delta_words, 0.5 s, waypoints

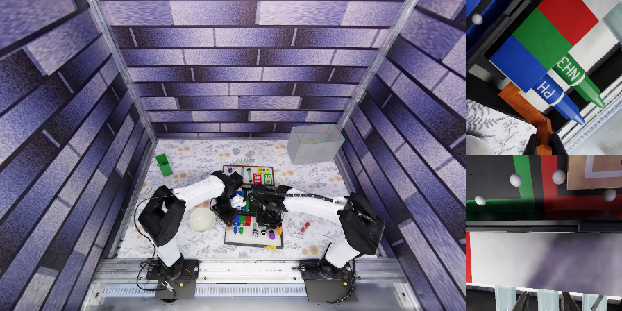R 134 834 297, -17 98 -11, 98 15 -16, 27. L -19 806 301, 16 93 -32, 65 -34 -67, 14. Camera 886, 0 76 65, 100 0 0

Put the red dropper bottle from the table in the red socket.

R right 43 up 80 away 3 tipnear 4 cw 11 tipleft 3 close 1 L close 14
